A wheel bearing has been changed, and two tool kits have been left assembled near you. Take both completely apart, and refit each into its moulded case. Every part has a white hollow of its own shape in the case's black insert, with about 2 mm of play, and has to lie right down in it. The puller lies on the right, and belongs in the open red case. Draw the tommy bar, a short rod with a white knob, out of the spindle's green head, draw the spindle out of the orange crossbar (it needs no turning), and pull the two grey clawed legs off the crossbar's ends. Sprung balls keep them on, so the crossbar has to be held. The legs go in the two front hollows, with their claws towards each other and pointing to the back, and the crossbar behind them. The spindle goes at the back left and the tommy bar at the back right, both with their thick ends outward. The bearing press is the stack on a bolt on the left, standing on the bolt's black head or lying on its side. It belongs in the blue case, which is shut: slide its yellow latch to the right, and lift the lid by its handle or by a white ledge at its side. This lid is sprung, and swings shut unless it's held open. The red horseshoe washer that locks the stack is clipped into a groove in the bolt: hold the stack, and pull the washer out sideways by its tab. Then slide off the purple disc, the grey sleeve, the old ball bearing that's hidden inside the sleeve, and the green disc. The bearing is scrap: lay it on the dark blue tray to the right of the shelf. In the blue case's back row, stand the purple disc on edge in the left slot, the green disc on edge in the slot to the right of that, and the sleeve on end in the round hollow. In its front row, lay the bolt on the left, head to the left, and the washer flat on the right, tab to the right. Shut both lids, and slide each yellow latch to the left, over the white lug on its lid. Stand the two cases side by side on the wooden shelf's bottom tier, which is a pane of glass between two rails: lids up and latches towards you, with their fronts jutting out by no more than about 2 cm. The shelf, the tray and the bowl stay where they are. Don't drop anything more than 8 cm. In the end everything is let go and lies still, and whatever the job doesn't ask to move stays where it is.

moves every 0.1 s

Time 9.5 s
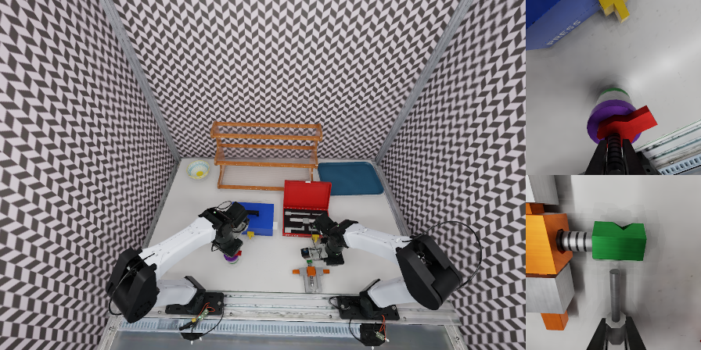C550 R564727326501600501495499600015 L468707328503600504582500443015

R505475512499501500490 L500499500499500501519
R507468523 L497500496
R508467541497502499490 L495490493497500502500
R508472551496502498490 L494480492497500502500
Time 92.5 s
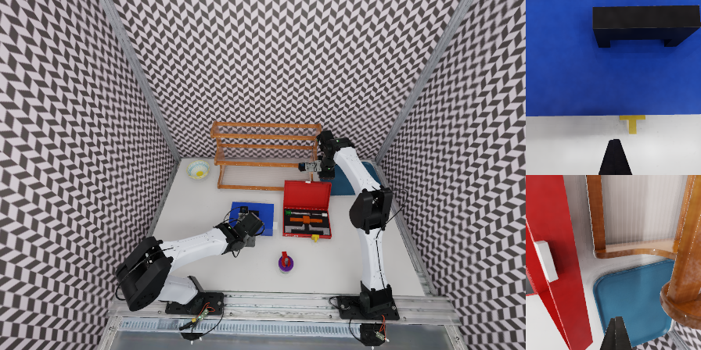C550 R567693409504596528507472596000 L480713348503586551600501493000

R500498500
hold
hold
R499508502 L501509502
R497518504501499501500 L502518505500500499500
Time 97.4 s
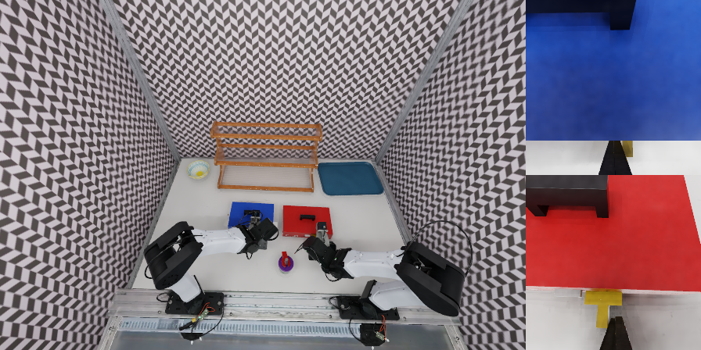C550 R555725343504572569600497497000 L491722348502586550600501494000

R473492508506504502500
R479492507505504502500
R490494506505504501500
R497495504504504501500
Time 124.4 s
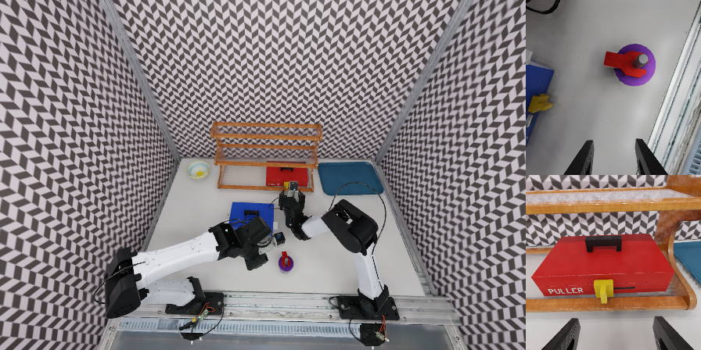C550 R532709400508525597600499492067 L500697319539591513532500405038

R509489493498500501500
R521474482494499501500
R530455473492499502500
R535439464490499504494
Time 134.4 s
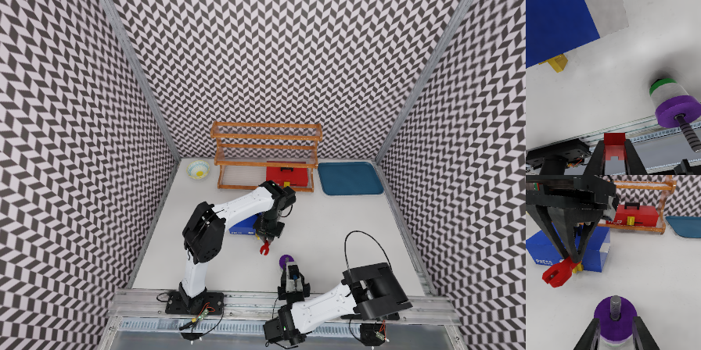C550 R524700313495532595600495507030 L501702334494597475589494455017

R559456516465516485495 L453493506510557495490
R560453520456514484495 L453493507509557497490
R552464521449501486493 L457494507508552498490
R543477517446488489495 L461495506506547499490
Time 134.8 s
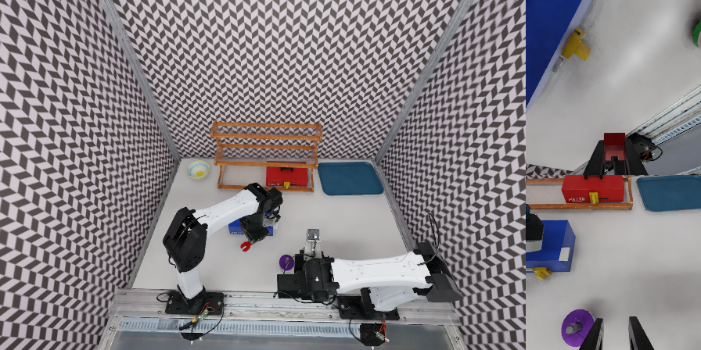C550 R538684320509563578600496491024 L488701334487598485560496420017

R525492516450472500493 L471496506505535500490
R504499515455461513495 L480497506505524500490
R486504516469452525494 L490498505504514499490
R472504519482447536500 L495499503503507499490
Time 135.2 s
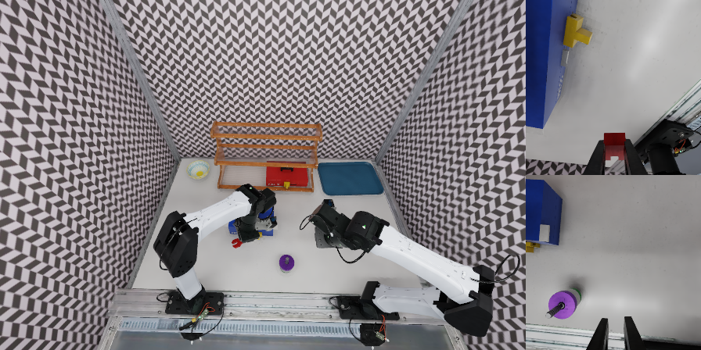C550 R551681331489592538599508509015 L481700336482598491534498406017

R464506521499445541495 L498499502503503498490
R461503525512446544500 L499499501503501498490
R456503529526449543500 L499499501503500498490
R453500533537453543500 L499499501503500498490
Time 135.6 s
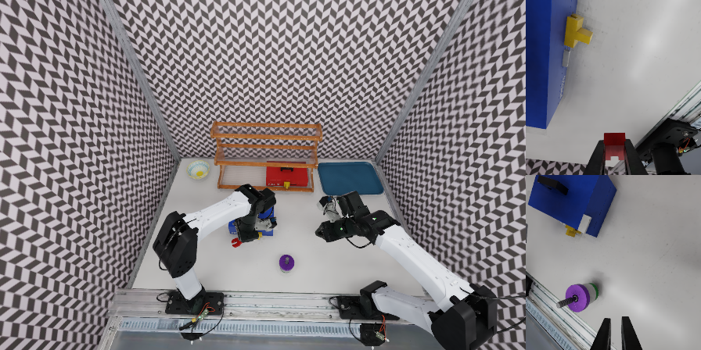C550 R548691338446580525580540544011 L480700336482598492532499405017

R449502536547457539500 L499499501502500498490
R448503540554462537500
R446505540561467534495
R445507540566470533495
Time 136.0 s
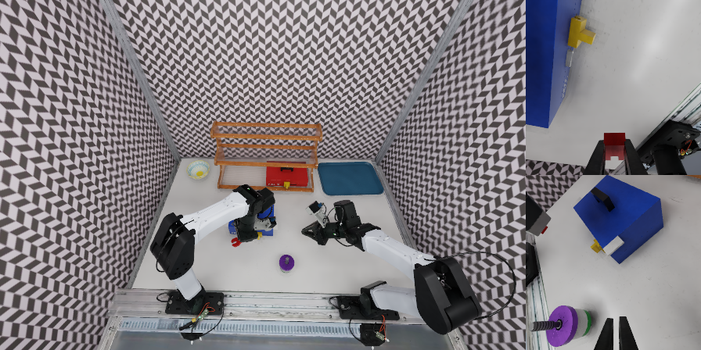C550 R537702346420555525551539576004 L480699336483598494532500405017

R446513534565474530494
R446523527563475527500
R453530515551478521500
R460535505540481517500
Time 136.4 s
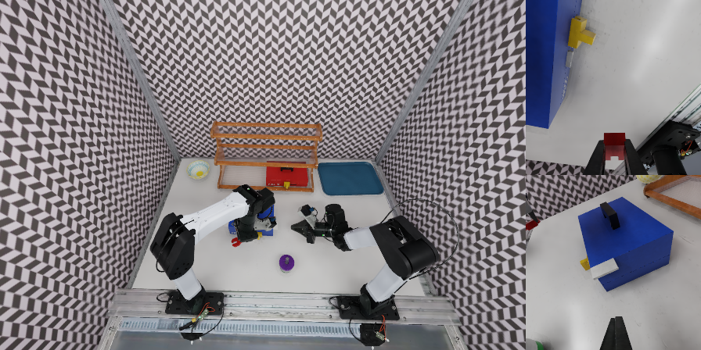C550 R527714354411538526536521591000 L480699336483598494532500405017

R470522499533485514500
R481503497527489512500
R489479500523493511500
R493467504519495510500
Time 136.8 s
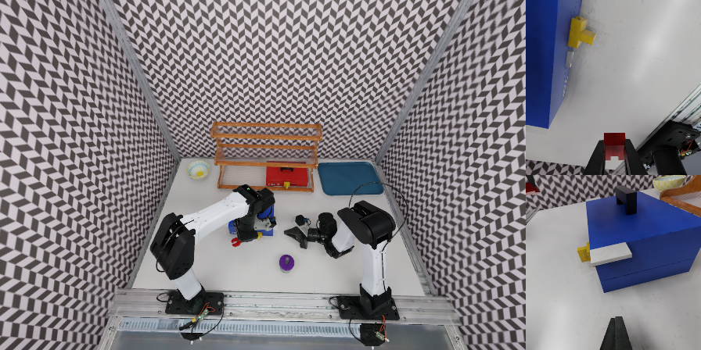C550 R522722354407529524528508596000 L480699336483598494532500405017

R496476500513496507500
R497482498509496505500
R498485497507496505500
R499488497505497504500
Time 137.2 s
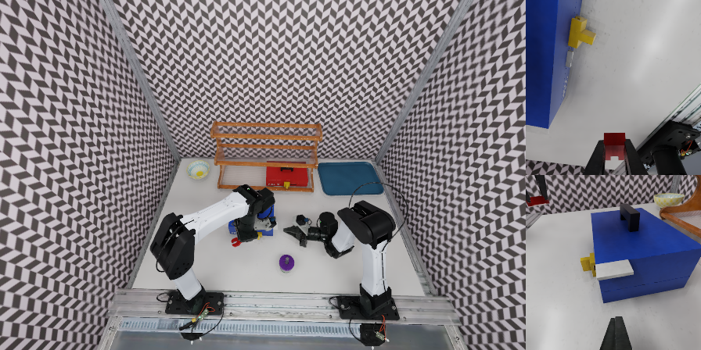C550 R521719355406525524525502597000 L480699336483598494532500405017

R500491498503498503500
R500496499
R500498500
hold
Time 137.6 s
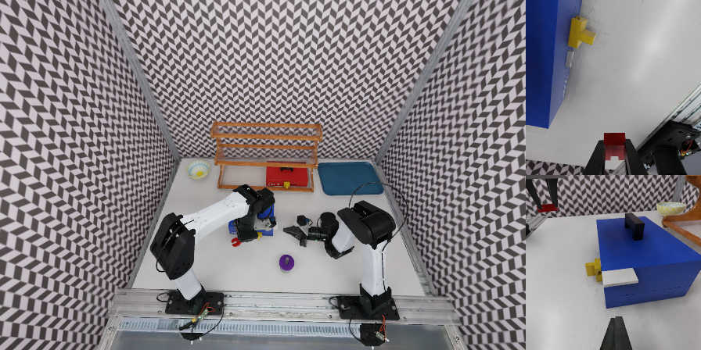C550 R520717354405521523523499597000 L480699336483598494532500405017

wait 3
R495501501
R489502501
R481503504
R474504507500502500500
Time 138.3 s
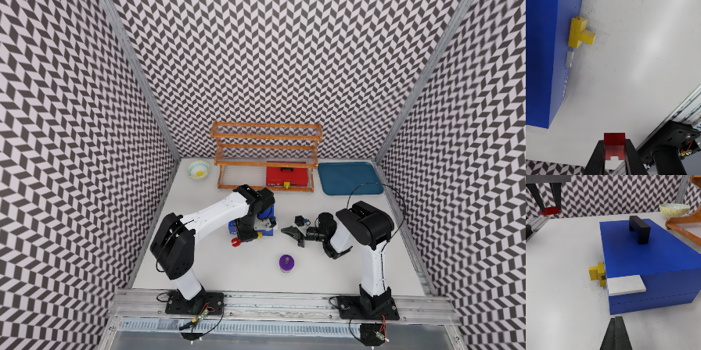C550 R517716353404520521521499598000 L480699336483598494532500405017

R476506509500503499500
R482511509498504499500
R491512508497504498500
R495510507498504499500
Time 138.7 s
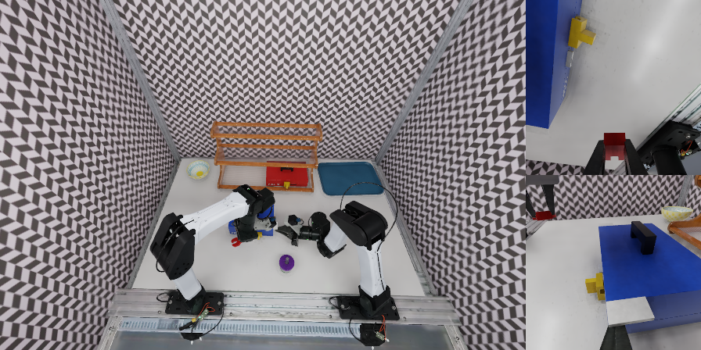C550 R512716354405520522522498598000 L480699336483598494532500405017

R498501507498503498500
R499494507497502498500
R499483512496501497500
R499471518496500497500
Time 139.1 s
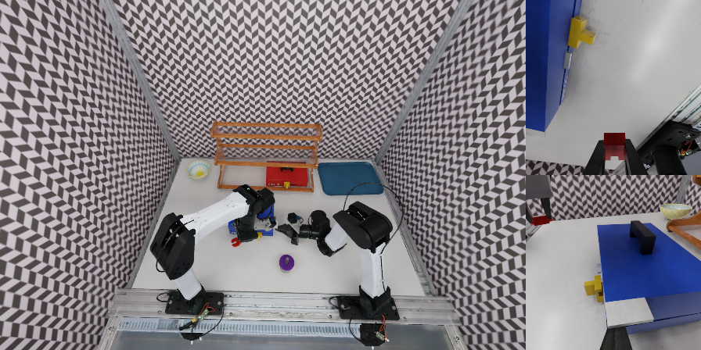C550 R512713356405522522523500597000 L480699336483598494532500405017

R499466526497498497500
R500467529498497498500
R500474532497495497500
R500480532497495497500
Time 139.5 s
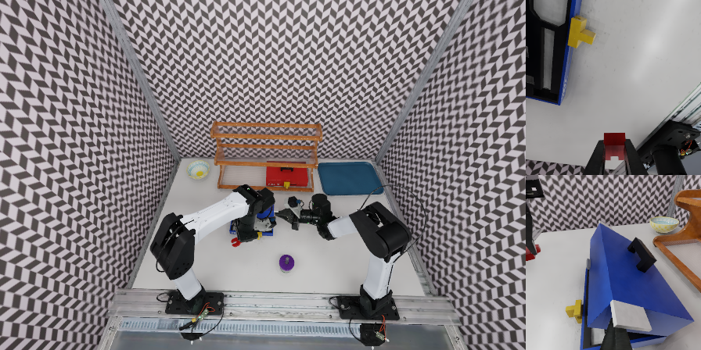C550 R512701367405522521522500598000 L480699336483598494532500405017

R500483536498495497500
R501486539498495497500
R500494537498495498500
R501505536497495497500
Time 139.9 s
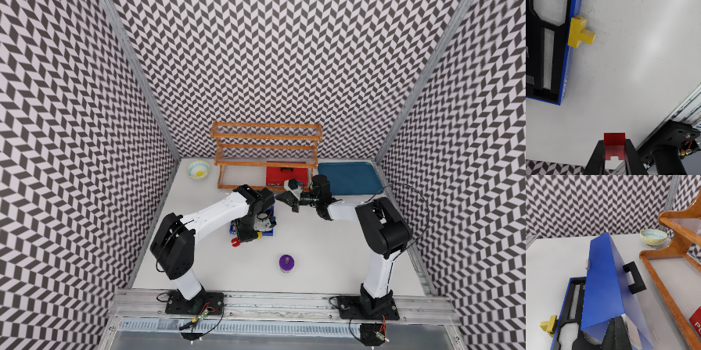C550 R512691380404521519519496598000 L480699336483598494532500405017

R502518530495496496500
R502521528495497496500
R502522527496497497500
R502523527496497497500
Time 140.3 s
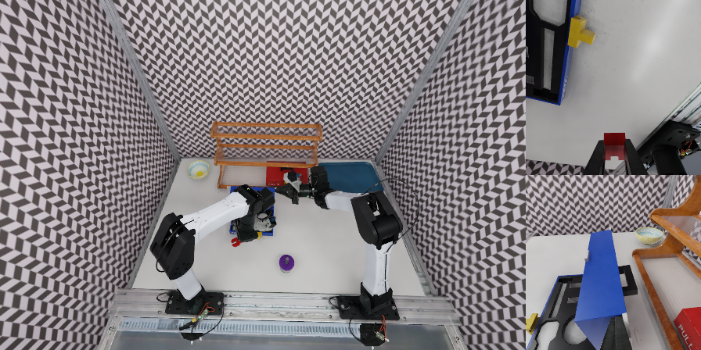C550 R512693388404522516516497599000 L480699336483598494532500405017

R502524524496498497500
R501524519496498497500
R501521511496498498500
R501517506497499498500
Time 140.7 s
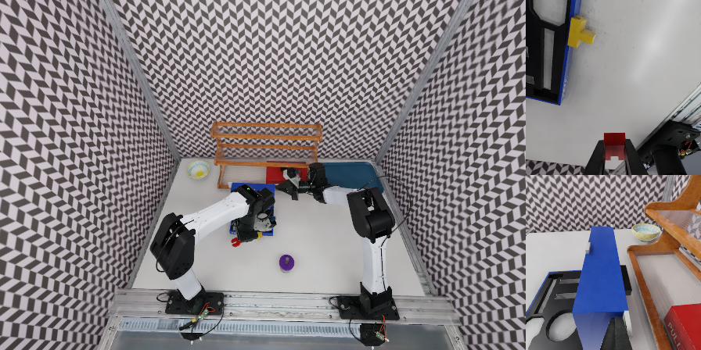C550 R513696395404523514514498599000 L480699336483598494532500405017

R501515503497499498500
R501513503
R501513504
R501512504
